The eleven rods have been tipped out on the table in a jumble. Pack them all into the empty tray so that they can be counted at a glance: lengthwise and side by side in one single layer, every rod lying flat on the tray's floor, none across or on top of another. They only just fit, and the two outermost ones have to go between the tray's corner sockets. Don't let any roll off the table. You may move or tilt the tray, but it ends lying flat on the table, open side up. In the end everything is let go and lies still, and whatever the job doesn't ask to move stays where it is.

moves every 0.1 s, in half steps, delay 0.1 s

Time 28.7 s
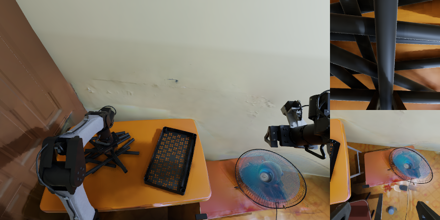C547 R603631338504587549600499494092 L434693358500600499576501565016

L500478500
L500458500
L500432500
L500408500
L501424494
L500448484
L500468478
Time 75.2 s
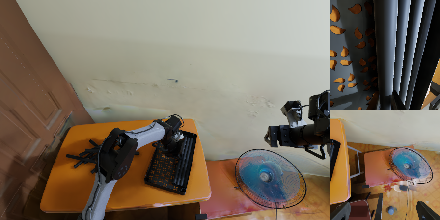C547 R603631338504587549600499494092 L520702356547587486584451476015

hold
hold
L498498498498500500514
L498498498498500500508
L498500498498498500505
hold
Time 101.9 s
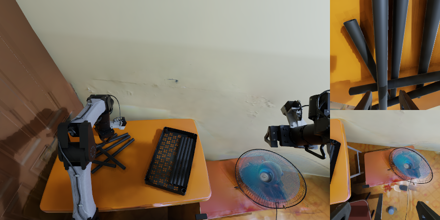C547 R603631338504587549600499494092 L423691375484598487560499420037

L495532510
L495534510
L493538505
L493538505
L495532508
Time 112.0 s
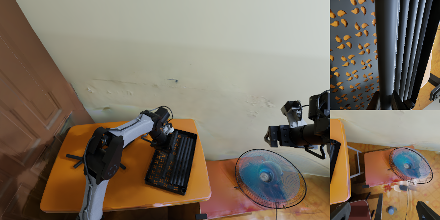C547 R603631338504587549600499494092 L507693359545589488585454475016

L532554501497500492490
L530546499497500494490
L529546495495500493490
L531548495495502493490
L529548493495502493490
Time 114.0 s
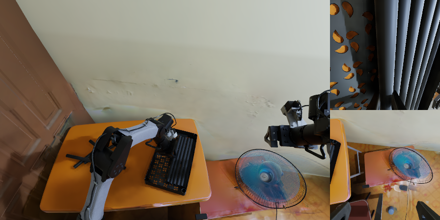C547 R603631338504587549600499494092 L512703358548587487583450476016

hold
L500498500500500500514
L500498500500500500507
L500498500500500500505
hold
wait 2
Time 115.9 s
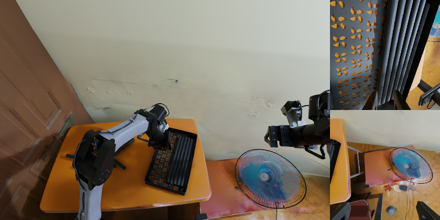C547 R603631338504587549600499494092 L503686359545589495589455492023

L399484505504464523500
L397482507504464521500
L397482505504462523500
L395484503502462522500
L396486499501462524500
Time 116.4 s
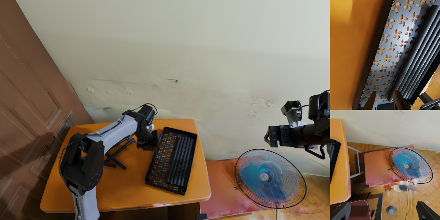C547 R603631338504587549600499494092 L488686360537593503592463510023

L394486497499464524500
L394486495497464524500
L392486492497464524500
L392488490495464524500
L393488486495464524500
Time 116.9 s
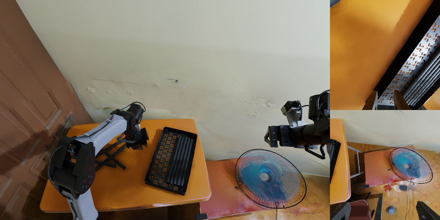C547 R603631338504587549600499494092 L474685361529595508591470529023

L393488486493464523500
L393490484493464523500
L393492482491464523500
L393496480491464523500
L394498478489464525500
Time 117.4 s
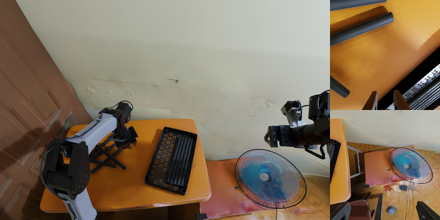C547 R603631338504587549600499494092 L459685363520597510585478548023

L396500479489464525500
L396502477487464523500
L398506477487464523500
L398512475485464523500
L422512475486474521500
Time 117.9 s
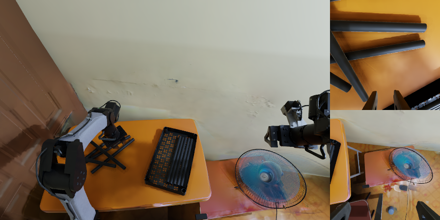C547 R603631338504587549600499494092 L445686363512599510574485566023

L427516472484476518500
L431518472482478518500
L429522472482478518500
L439518473482482516500
L446512474484486514500
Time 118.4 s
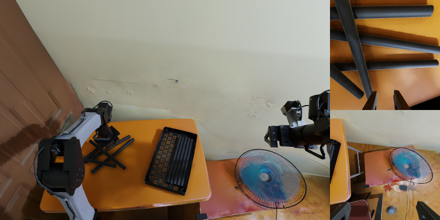C547 R603631338504587549600499494092 L436688363507600507565490575023

L450510475486488515500
L450508477488490515500
L450508477488490515500
L450510477487490513500
L450512479487490513500
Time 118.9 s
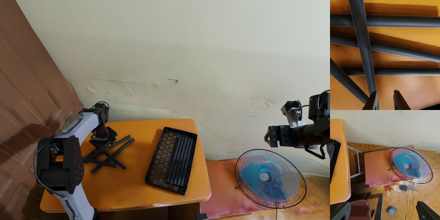C547 R603631338504587549600499494092 L432689363505600506562492578023

L452510479487492513500
L458506479489494513500
L464502480491496513500
L468500480491496513500
L470500481491496513500
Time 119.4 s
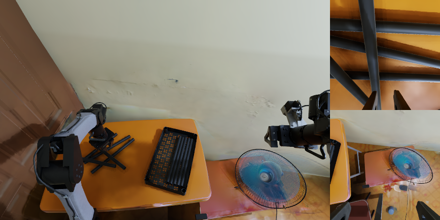C547 R603631338504587549600499494092 L429691363504600504560494580023

L470500481491496511500
L470500481491496511500
L474500481491498511500
L481498486493498507500
L491498491496500504500
L496498498
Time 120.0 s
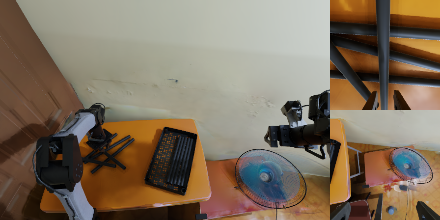C547 R603631338504587549600499494092 L426691360500600501559500581023

hold
hold
hold
hold
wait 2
L502516502502502500515
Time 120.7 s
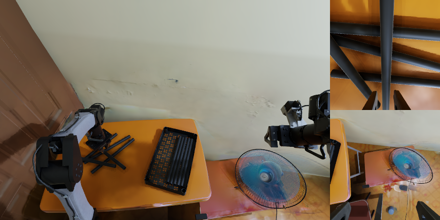C547 R603631338504587549600499494092 L425691360499600500558501581023

L502528502502502500515
L502532502502502500508
L502540502
L502540504
L499538506
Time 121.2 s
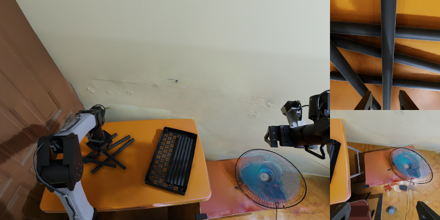C547 R603631338504587549600499494092 L425693359499600499558502581037

L501530508
L501528508
L501530506
L500534504
L500536504
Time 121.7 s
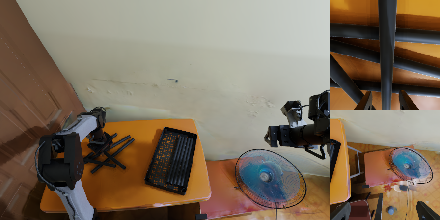C547 R603631338504587549600499494092 L425697360499600499558501581037

L502528504
L502522504
L502516504
L502514504
L502514502
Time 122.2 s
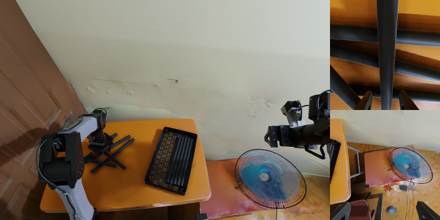C547 R603631338504587549600499494092 L425699360499600499559501581037

L502516502
L502512502
L500506504
L502502504
hold
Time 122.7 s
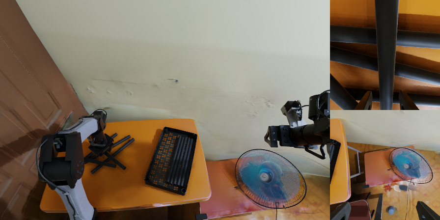C547 R603631338504587549600499494092 L425700360499600501559500581037

hold
hold
hold
L500500498500500500463
L500500498500500500463
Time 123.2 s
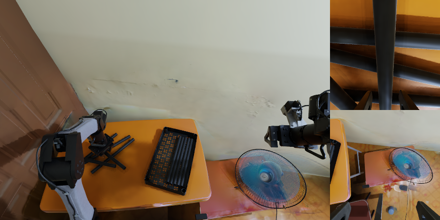C547 R603631338504587549600499494092 L425701360499600501559500581026

L500500498500500500484
L500500498500500500485
L500498498500500500485
L500480498
L500462498
L500436498
L500410498
L500416502
L500434496
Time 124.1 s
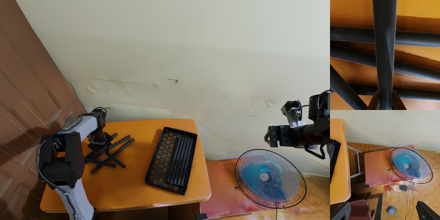C547 R603631338504587549600499494092 L425697361499600500559500581016

L501454488
L501464488
L501464494
L500464496
L500466500
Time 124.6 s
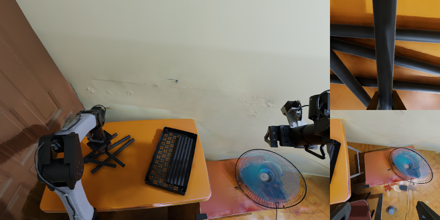C547 R603631338504587549600499494092 L425693360499600499559501581016

L500474502
L500488500
hold
hold
L500504502
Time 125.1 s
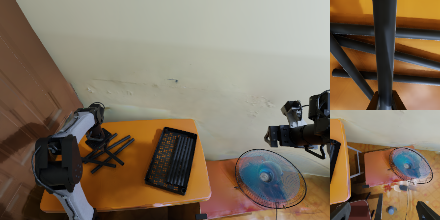C547 R603631338504587549600499494092 L425689360499600501559500581016

L500504502
L500504502
L500504502
L500504502
L500504502
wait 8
L524496503502506498490
L546488501504514496490
L564480501509524493490
L578474500511534489490
L583470499516538486490
L585468497516540484490
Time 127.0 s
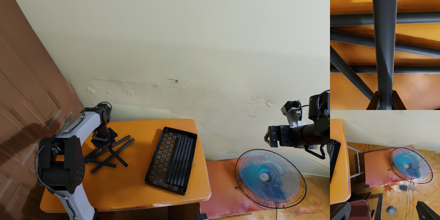C547 R603631338504587549600499494092 L433688361500600502568498573016

L587474497516540480490
L589480498515542477490
L589484498513542477490
L593486500513544475490
L595486500513544475490
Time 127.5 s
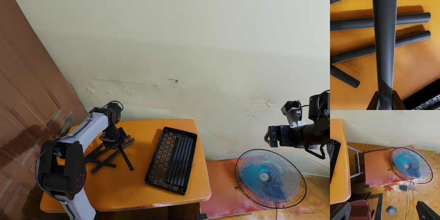C547 R603631338504587549600499494092 L447685360509599507584489553016

L595486500513544473490
L595486500513544473490
L596488502511544473490
L598490503511544471490
L600490507509544471490
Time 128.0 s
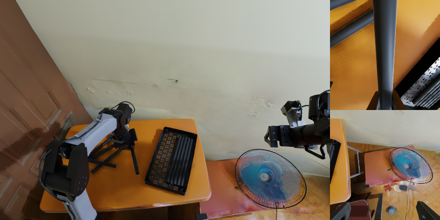C547 R603631338504587549600499494092 L462684359521598506593478529016

L600492509507544471490
L601494513505544470490
L604494509503546470490
L604492507503546470490
L602492503501546470490
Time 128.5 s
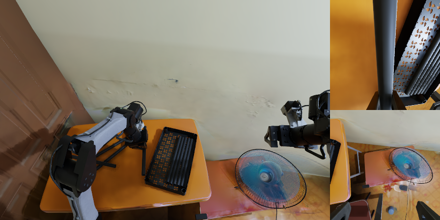C547 R603631338504587549600499494092 L477684360533594501594467503016

L601492499497546470490
L599494495495544471490
L598496488491542473490
L593502480490530479490
L591508478490518485490
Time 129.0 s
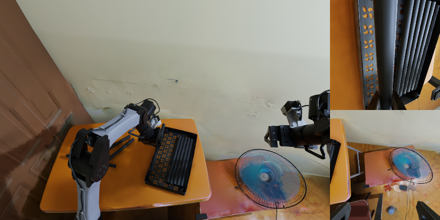C547 R603631338504587549600499494092 L494684363543590494587456478016

L577526478489510489490
L570542485491504489490
L551554493491498489490
L540558500493496489490
L528546499493496489490
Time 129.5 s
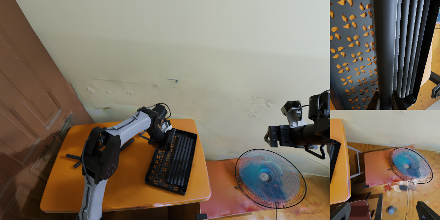C547 R603631338504587549600499494092 L504690360544589489585455473016

L525544497493498489490
L523542494493498489490
L523534492493498489490
L521538490493498491490
L521536490493500491490
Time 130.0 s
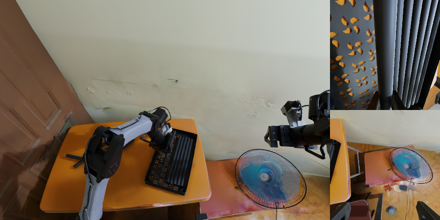C547 R603631338504587549600499494092 L505696361544589489585455473016

L521536490493500491490
L521532490493500491490
L521530488491500491490
L524530486491500491490
L522528486491500491490
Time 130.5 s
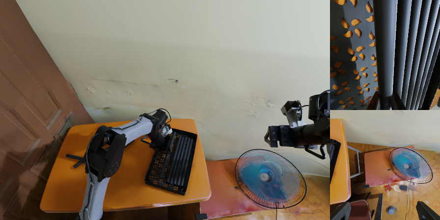C547 R603631338504587549600499494092 L505699362544589490585455473016

L526524483491500491490
L530522481491500491490
L530518483491498491490
L526518483491498491490
L520518486491498493490
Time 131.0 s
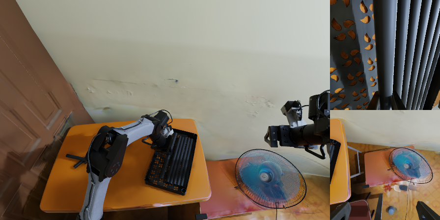C547 R603631338504587549600499494092 L507700361545589490585454473016

L518518486491498493490
L518516486491500493490
L518516486491500493490
L513514487493500493490
L509510489494500495490
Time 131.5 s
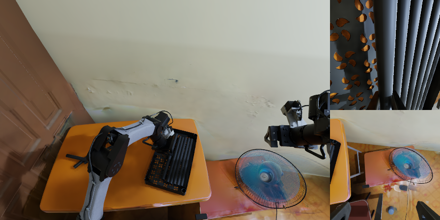C547 R603631338504587549600499494092 L508702360546588488584453474016

L507502495
L506498501
hold
hold
L502498502500500498514
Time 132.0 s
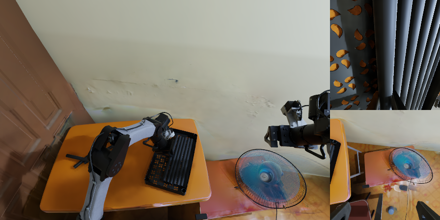C547 R603631338504587549600499494092 L509703359547587487584451475016

L502498502500500498507
L502498500500500498505
hold
hold
hold
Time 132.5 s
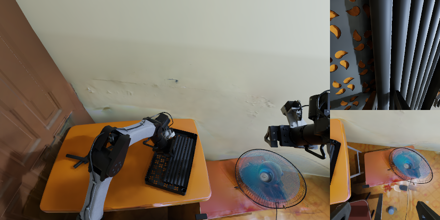C547 R603631338504587549600499494092 L509703359548587486583450475023

hold
L496476502
L496452502
L486418500502492502500
L479386504502486504500
L460382502503476508500
L442386500507468511500
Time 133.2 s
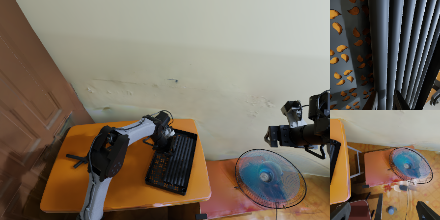C547 R603631338504587549600499494092 L509698359548587486584450478023

L422416494506462515500
L404450494502458518500
L392478494500456522500
L394488499499454524500
L396484499502456522500
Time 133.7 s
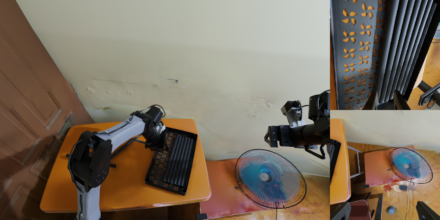C547 R603631338504587549600499494092 L499687357546589496589454495023

L399478501506456521500
L401474505506456519500
L401476507508456519500
L403478508506456519500
L401480503506458521500
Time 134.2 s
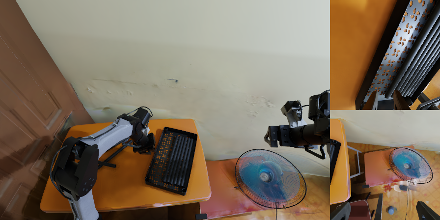C547 R603631338504587549600499494092 L484687355538592503591462518023

L401480505506458521500
L399480501504458521500
L398480497502456520500
L396482493500456522500
L396482491498458522500
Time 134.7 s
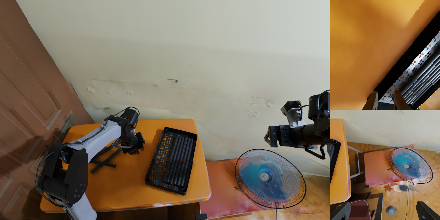C547 R603631338504587549600499494092 L471686356531595510586468539023

L395482485496458522500
L394484478493458523500
L392484474491458523500
L392486472489458523500
L393486470490458521500
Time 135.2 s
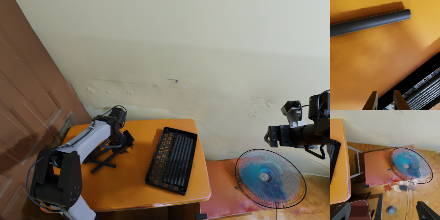C547 R603631338504587549600499494092 L456685357522596514576474559023

L395490467488458521500
L397490465488458521500
L397492465486460521500
L397494463486460521500
L397498463484460520500
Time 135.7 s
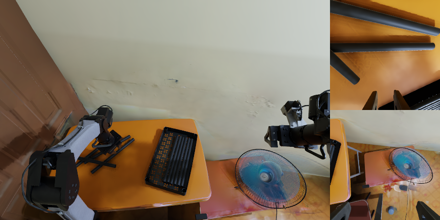C547 R603631338504587549600499494092 L441686357514598514560480577023

L402502461482460518500
L404506461480460518500
L404512461478460518500
L427510464480470516500
L433510467480472514500
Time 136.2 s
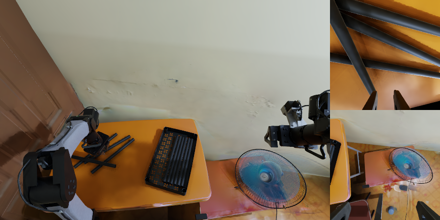C547 R603631338504587549600499494092 L427687355508599511541487590023

L437504469482474514500
L433506469482474514500
L443500470484480514500
L451496473487484513500
L454494475487488513500
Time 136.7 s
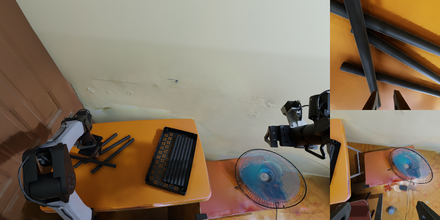C547 R603631338504587549600499494092 L420691354506600507530491595023

L452496475487488513500
L452496475487490513500
L454492475489490513500
L454492477489490513500
L456492479489492513500
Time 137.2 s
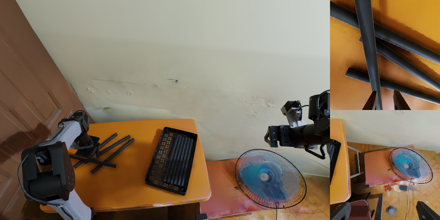C547 R603631338504587549600499494092 L416692353505600505525493597023

L460490480489494511500
L466488480489494511500
L470486479491496511500
L474486479491496511500
L474488477489498511500
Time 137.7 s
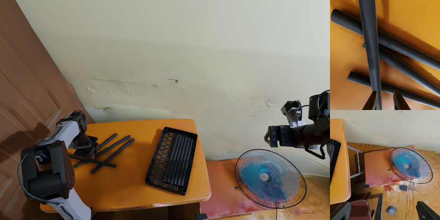C547 R603631338504587549600499494092 L414692353505600505523494597023

L474488477489498511500
L478488478491498511500
L484492480491498507500
L492496485494500503500
L497496494
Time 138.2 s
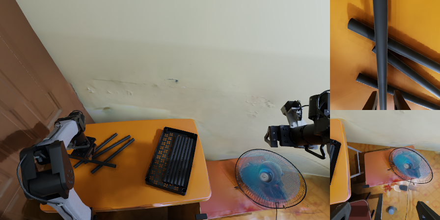C547 R603631338504587549600499494092 L411691351501600501522499598023

hold
hold
L502498502
L502498504
L502498504
L502498502
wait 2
L502516500502500500515
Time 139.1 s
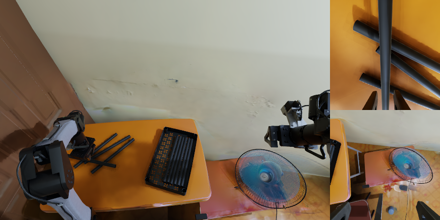C547 R603631338504587549600499494092 L410691350500600500522500598023

L502528500502500502515
L502534500502500502508
L502540502
L499538506
L499540506
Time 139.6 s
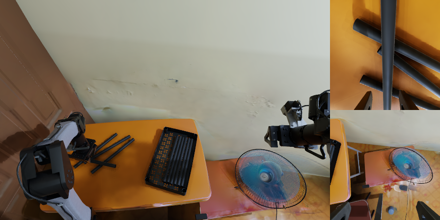C547 R603631338504587549600499494092 L411693349500600499522501598037

L499534506
L499536506
L499538506
L500542502
L500542500
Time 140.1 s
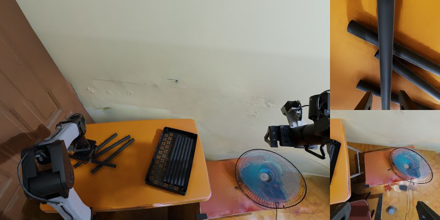C547 R603631338504587549600499494092 L410696350500600501522499598037

L500536502
L500530504
L500526504
L502524502
L502524500
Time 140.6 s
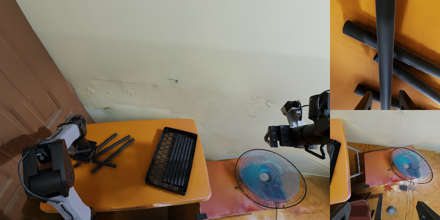C547 R603631338504587549600499494092 L410698350500600501522499598037

L500520498
L498512500
L500504504
hold
hold
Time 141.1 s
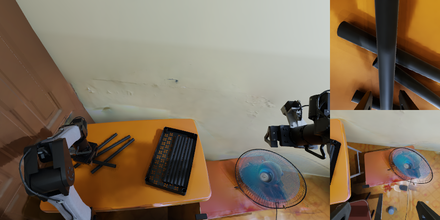C547 R603631338504587549600499494092 L410701350499600501522499598037

hold
hold
L502500498498500500463
L502500498498500500463
L502498498500500500485
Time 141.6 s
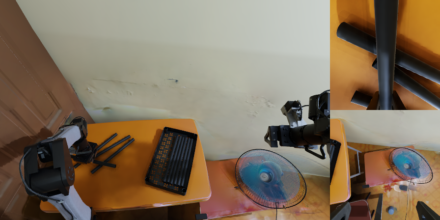C547 R603631338504587549600499494092 L410701350499600501521499598015

L502498498500500500485
L502498498500500500485
L502480498
L502462498
L502436498
L500410500
L498420500
L501440492
